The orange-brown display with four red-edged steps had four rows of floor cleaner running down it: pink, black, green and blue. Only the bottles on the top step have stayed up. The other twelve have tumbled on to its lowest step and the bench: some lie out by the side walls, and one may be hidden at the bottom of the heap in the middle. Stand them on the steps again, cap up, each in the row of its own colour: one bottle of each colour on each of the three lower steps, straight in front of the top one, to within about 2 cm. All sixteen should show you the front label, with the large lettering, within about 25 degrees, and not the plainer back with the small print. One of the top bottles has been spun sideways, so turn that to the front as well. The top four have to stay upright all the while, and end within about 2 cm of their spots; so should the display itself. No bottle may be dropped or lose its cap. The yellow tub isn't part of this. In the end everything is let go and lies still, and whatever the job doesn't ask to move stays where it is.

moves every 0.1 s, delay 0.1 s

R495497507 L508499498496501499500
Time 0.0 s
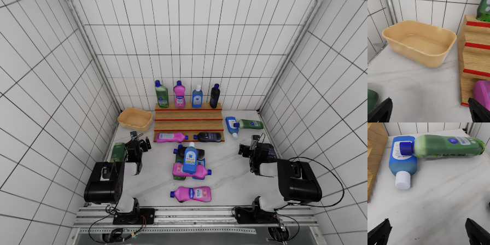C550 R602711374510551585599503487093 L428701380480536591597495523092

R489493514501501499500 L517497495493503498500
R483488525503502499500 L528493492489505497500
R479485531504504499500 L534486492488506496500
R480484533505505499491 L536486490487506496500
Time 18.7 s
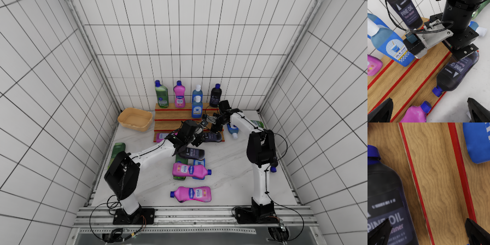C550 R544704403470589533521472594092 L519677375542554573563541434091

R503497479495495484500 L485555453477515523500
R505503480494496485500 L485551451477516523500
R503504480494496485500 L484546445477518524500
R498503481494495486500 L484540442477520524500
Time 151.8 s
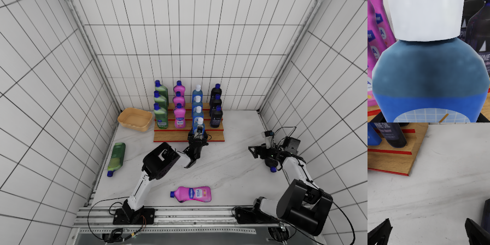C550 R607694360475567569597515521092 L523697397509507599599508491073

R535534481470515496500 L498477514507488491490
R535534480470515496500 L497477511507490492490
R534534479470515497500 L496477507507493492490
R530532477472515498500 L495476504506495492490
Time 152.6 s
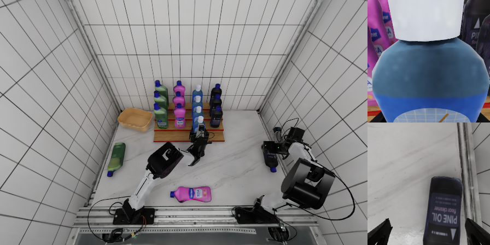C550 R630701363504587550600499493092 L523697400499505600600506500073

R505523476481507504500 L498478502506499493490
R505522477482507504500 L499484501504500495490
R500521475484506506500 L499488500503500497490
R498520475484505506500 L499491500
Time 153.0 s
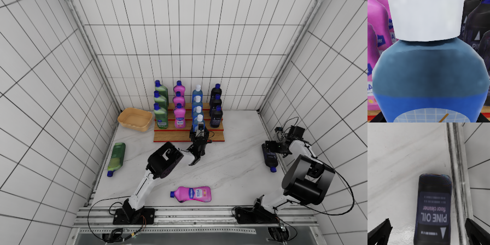C550 R634703363510589545599495488092 L523693400498501600600501502073

R498520475484505506500 L499493500
R498520477484504506500 L499494500
R498521477484504506500 L500495500
R498521476484505506500 L500495500
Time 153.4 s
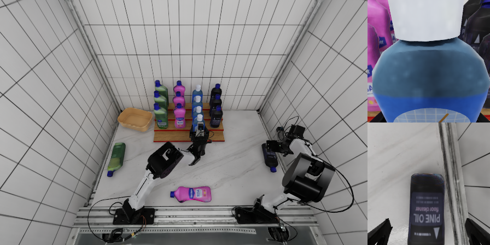C550 R637703364513590541599492485092 L523693400498500600600501502073

R497521475485505506500 L500495500
R495520475486504507500 L500496500
R492519475486503508500 L500498500
R491518476487502508500
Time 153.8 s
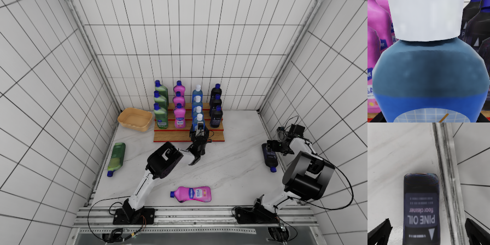C550 R639704363516591539598490483092 L523691400498499600600500502073

R489518476487502508500 L500503500
R489518476488502509500 L500503500
R489518476488502509500 L500503500
R489516477488501508500 L500503500
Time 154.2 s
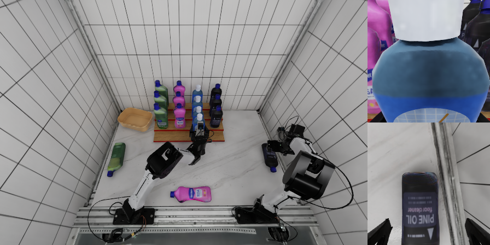C550 R639705363516592537598491482092 L523691400498499600600500502073

R488512481490500507500 L500503500
R489508486493500505500 L500503500
R492505490495500504500 L500503500
R494503493497500503500 L500503499
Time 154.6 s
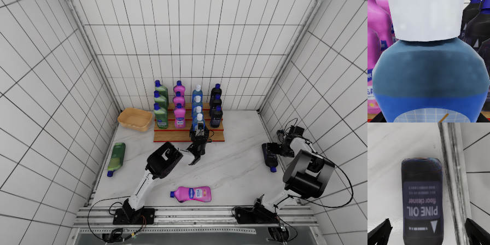C550 R638708359512595530598494481092 L523691400498499600600500502073

R496502496 L500502500
R498501499 L500502500
L500502500
hold
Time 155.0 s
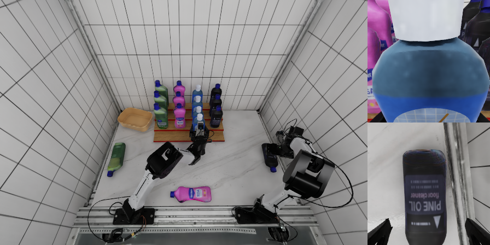C550 R636709357510596528598495481092 L523691400498500600600500502073

hold
R500508502498499501500 L500506503
R500516503496499502500 L499510507499498500490
R500527504493498504500 L500520510
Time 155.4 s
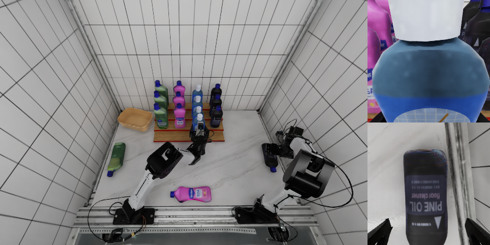C550 R636710357509596527598496481092 L523691400498500600600500502073

R499532505492498505500 L501529512499497500490
R500531506493498504500 L500542510
R500528506494498504500 L498551507498498502490
R500519506496498502500 L496545504
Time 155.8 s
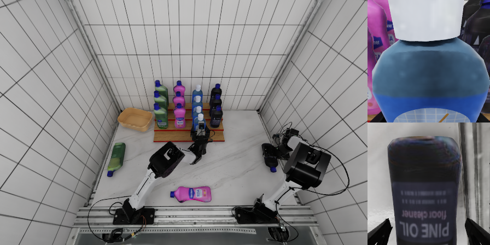C550 R637720358503598518598501482092 L524695403498500600600500502073

R500513507498498501500 L497533503
R499506505 L497522503500499499490
R499502505 L496518503500499500490
R499500504500498499464 L496521502499499501490
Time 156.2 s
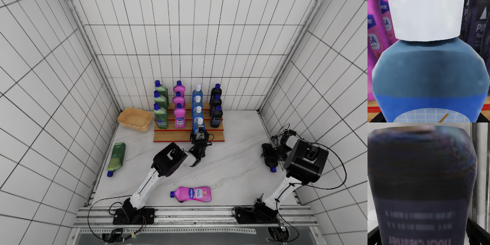C550 R637725358500599515598502482092 L524703402497502600600503503073

R499500504500498499463 L496526502497499502490
R498501503500498499480 L496528502497499503520
R500501503500498499486 L496529501496499504520
R500497503500498498486 L495528501496499504516
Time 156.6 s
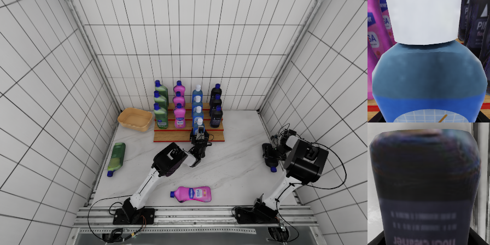C550 R637725359500599515598503482070 L524703403497500600600501503091

R501493504501498498486 L494536500494499506500
R502486505502498498490 L494537496493499507500
R503478506504499498490 L495535492493499507500
R503468508505499497490 L495531483494499506500
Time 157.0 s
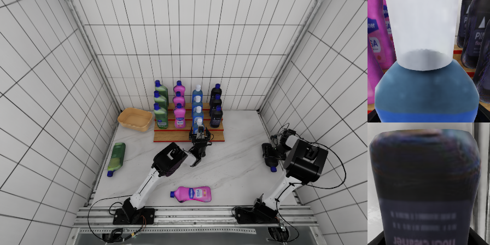C550 R636724359500599514598503483070 L524701403497499600600499503091

R505459510507499496490 L496527476494499506500
R506451512509499495490 L497521468495499505500
R507445512511499494490 L501509464497500503500
R503440507512505494490 L501503464499500501500
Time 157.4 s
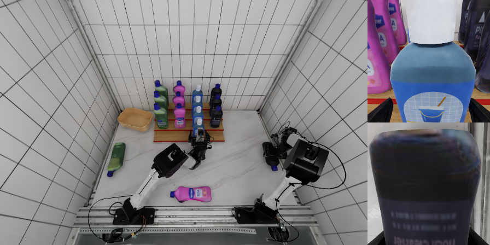C550 R637719360500599514599502483070 L524702396497499600600500503091

R499438502511510494490 L498503465
R493448494509518495490 L488508467496498503500
R490458488506523496490 L479511467493498505500
R488470483505528497490 L467515472490498507500
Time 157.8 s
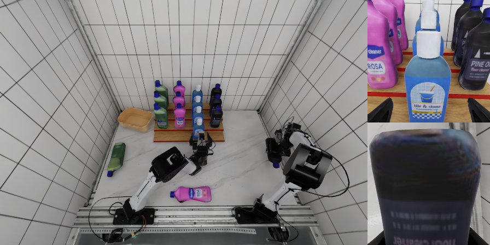C550 R635709359505598519597500475070 L524696387497497600600496503091

R487480477503530498490 L460518478487498508500
R486485474503532498490 L456525483485498510500
R486485474503532498490 L455532486483499512500
R486486474504532497490 L452539489481499513500
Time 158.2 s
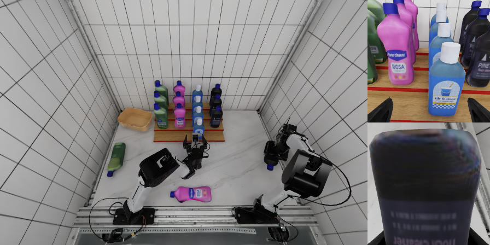C550 R629708352508599514587500451070 L513690379496501600600496504091

R486487474505533496490 L452542490480500513500
R485491472505533496490 L453543489479501512500
R485493471504533496490 L454543488479501512500
R486495471504533495490 L454544487478501511500
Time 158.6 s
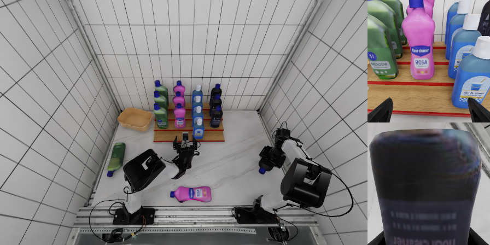C550 R620709342512599509568499427070 L497691378493512599600501507091

R487496471504534495490 L454544486477501511500
R488498470504534494490 L453545485476501510500
R489498470504534494490 L452546485475501510500
R489500469504534494490 L452548484474501509500
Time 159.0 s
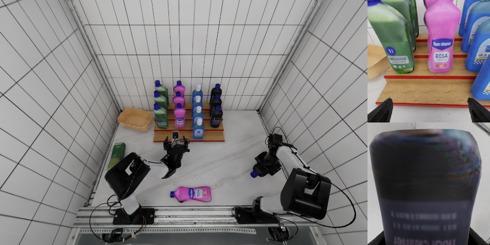C550 R614711334514599505548497412070 L485691377492521597600503507091

R489501468504534494490 L452549483473501509500
R491501469503533494490 L453550481473501508500
R492501470503532494490 L454550479472502507500
R496500475502528494490 L454551478472501507500
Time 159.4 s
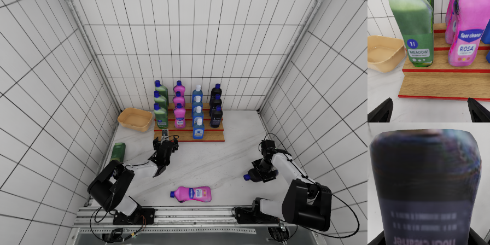C550 R607713325516599500522497402070 L470692377490533594599506509091

R498500477502524494490 L455551477471501507500
R500499480502520494490 L456551475471501507500
R501499481502517494490 L456550473470501506500
R501499482501515494490 L457548472470501505500
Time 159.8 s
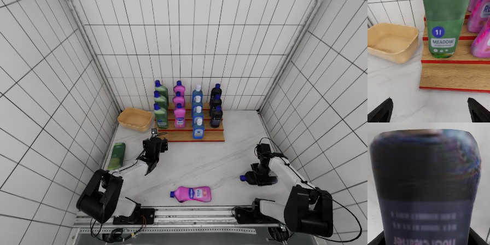C550 R603715320516599498500498400070 L453695375486547587599508512091

R502499482501514494490 L458546472470501504500
R502499482500513494490 L460543473471501503500
R502499482500513494490 L461537475472502502500
R505498485500510494490 L462533476473502501500
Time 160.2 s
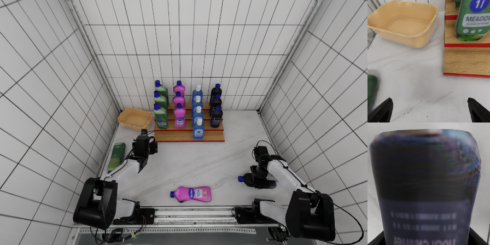C550 R601716317516599497490498400070 L439699371482559579598512514091

R507497488500507494490 L463532475474501500500
R509496490499505494490 L465532474474502498500
R509495491499503494490 L466534473473502497500
R509495491499502494490 L466534473473502496500
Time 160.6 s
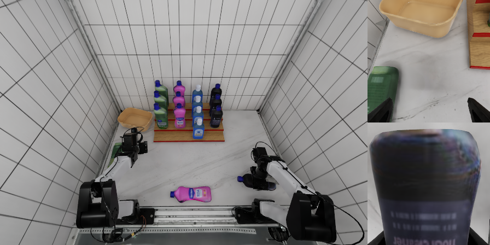C550 R600717316516599496484499401070 L422700369478569569597516516091

R509495491499502494490 L468537472472502495500
R508496492499501495490 L469538471472502493500
R506498494499501496490 L470537470473502492500
R503500496 L474536471475502491500
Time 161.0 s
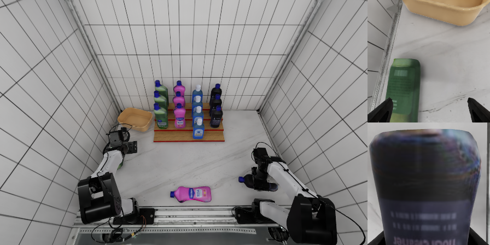C550 R602715314520598496483499401070 L407701366476578558597517517091

R502500498 L479535472476503491500
L492534475480503491500
L497532477482503490500
L499531478483503490500
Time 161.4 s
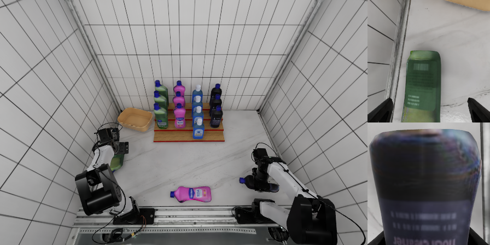C550 R602715313521598495482499402070 L398703363477583550597518516091

L497529479483502490500
L497529480484502491500
L503529480485502491500
L504529480485501491500
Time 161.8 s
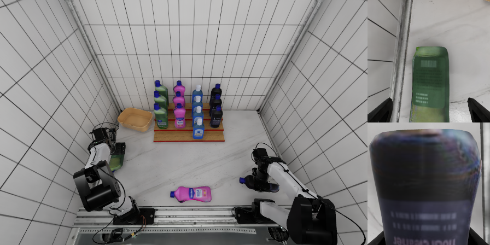C550 R602715313521598495482499402070 L394703362478586547597517514091

L504529481486501490500
L503528482486500490500
L503528482486500490500
L504528482486501490500
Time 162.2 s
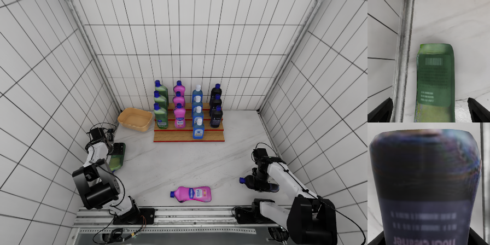C550 R602715313521598495482499402070 L391703361479587544598517514091

L503528481486501490500
L506528481487501490500
L509528482488500490500
L512528483488501490500
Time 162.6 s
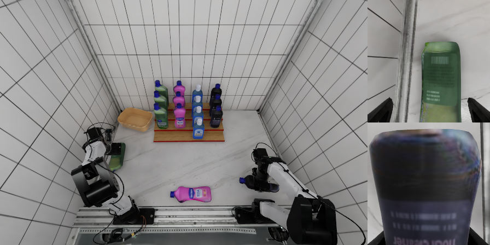C550 R602715313521598495482499402070 L389704361479588543598517513091

L512528484488500490500
L512528484488500491500
L511527485489500491500
L511523486490500492500
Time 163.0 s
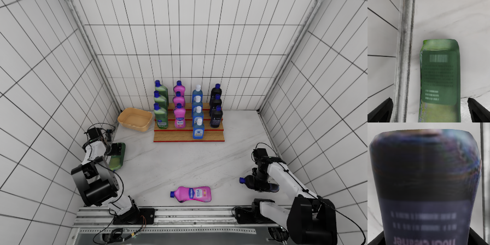C550 R602715313521598495482499402070 L390707359482590539598515512091

L509516488493500494500
L505508492496500496500
L503504495
L501503497
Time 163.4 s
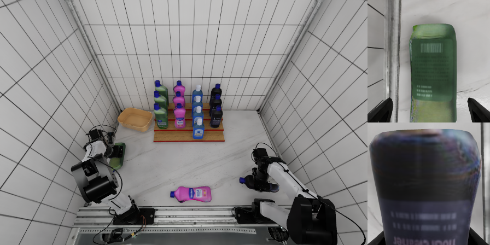C550 R602715313521598495482499402070 L392710357486593534599510511091

L501502499
L500502499
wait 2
R498505501499500502490 L500510501498500499500
R497510501499501503490 L501518503495500498500
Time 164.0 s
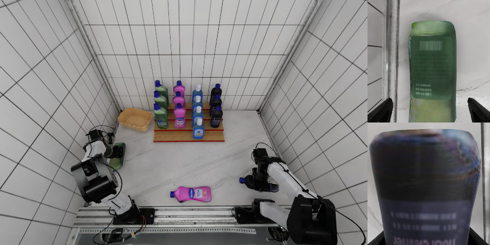C550 R602715314521598495482499402070 L392710356487593533599510511091

R496518501498501504490 L500528505493501496500
R495525499497501505490 L499530508492501496500
R496525499498501504490 L497525511494501497500
R497522500499501503490 L496520514496501498500
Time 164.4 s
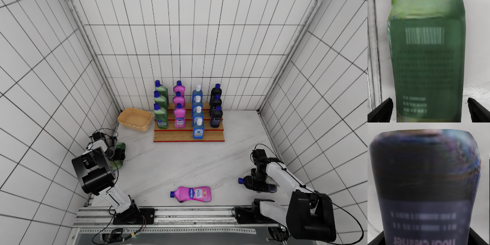C550 R602721313518598493482496402070 L393723355494597522599504511091

R497514502 L496513512498501499500
R497509501 L497508511499501500500
R497506499 L498501510
R497506496498500502490 L499501507
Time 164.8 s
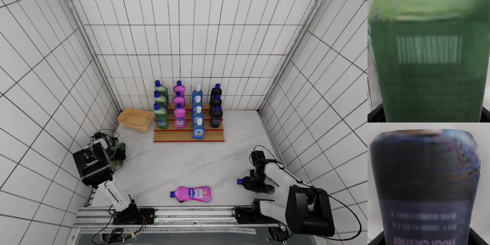C550 R601724315518598495482498402070 L392726357495598519599503510091

R497506494497500503523 L500501505500501500472
R497505494497501503524 L501501505500501500472
R496505495497500503517 L501501504500501500483
R496505494497500503500 L501501504500501500484
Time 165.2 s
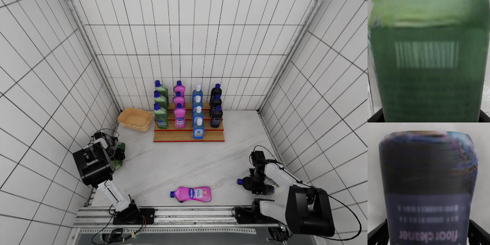C550 R601724314518598495482498402092 L392726358495598520599503510080

R496501495497500503500 L500497505500501501484
R495496496497500502500 L499493506501501501484
R494486497497501502500 L499486507502500502490
R493477498 L498479508504500502490
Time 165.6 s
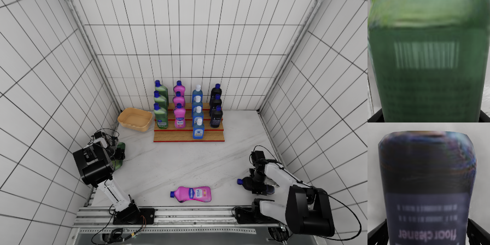C550 R601723314518598494482497402092 L392726358496598519599502510079

R492469498 L497469509505500503490
R492466495497501501500 L495459511507500504490
R491466492496501501500 L493450513509500505490
R492466490495501501500 L492442516511500507490
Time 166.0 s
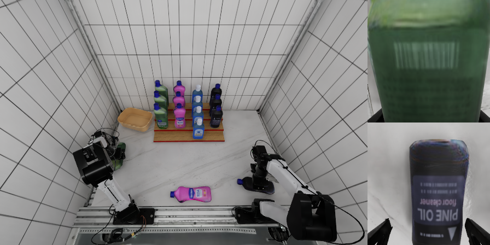C550 R600713318518598498483501402092 L392725357497599516600501509079

R493468489494495501500 L500436516512505507490
R494470489494490501500 L508433516513510508490
R495478489493482501500 L521442514511517507490
R496485490492477501500 L530451511509523506490
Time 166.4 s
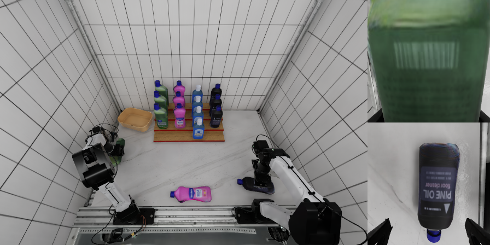C550 R598701318518598499490501401092 L395714360496598521600504502079

R497492491491473501500 L536462509508526505490
R498495494492471501500 L538468508508528504490
R498496496493470502500 L540472506508528503490
R498497498494469502500 L542476503507528503490
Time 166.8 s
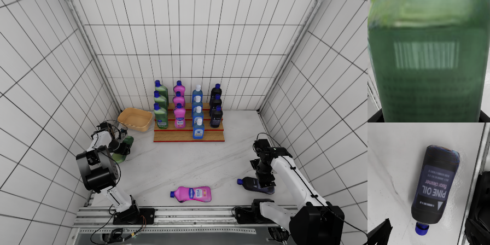C550 R598699317518598498515495401092 L407710361500598522597505475079

R498498500495469502500 L545480500506527502490
R498499500495469502500 L545482500506527501490
R498499500495469502500 L545483501506526501490
R498500501495470502500 L544484501507525500490
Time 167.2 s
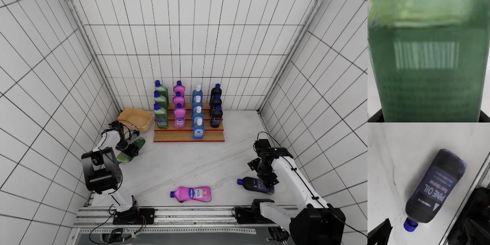C550 R598698317518598499544491411092 L421711360506598518586504449079

R498500501496470503500 L544485501507524500490
R498501501496470503500 L544486500506524499490
R497501501496470503500 L544486501506524499490
R496503501496469503500 L544487501506525498490
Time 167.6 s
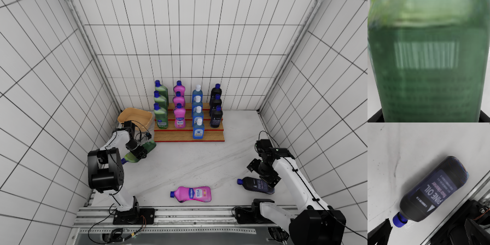C550 R599698317518598500567488427092 L435712360510598515570504429079

R497504501496469503500 L544489499505525498490
R497505500496470504500 L545492498504525497490
R497506500496470504500 L545494497503525497490
R496507500496469504500 L546497496502525497490
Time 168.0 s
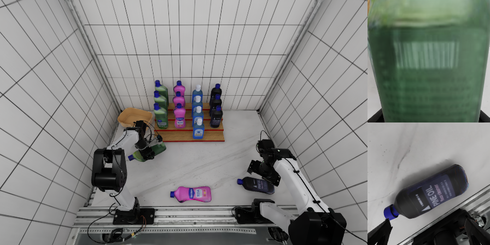C550 R599698317517599501585486449092 L449713359514598512549504413079

R495507500496469504500 L545497497502525497490
R495507501496469504500 L546495499503525496490
R496508501497469504500 L546493502504525495490
R496508502497469504500 L547491506504524495490
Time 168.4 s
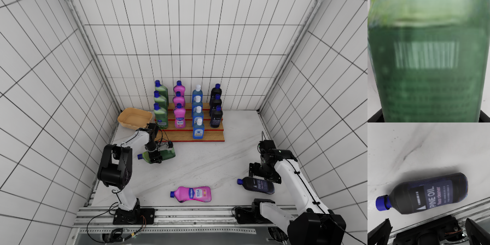C550 R599699317515599502596486476092 L463717355516599504524500403079

R496508502497469504500 L544490507505522494490
R496508502497469504500 L541489505504520494490
R496508502497469504500 L533488503503517494490
R496509502497469504500 L528487503503514495490
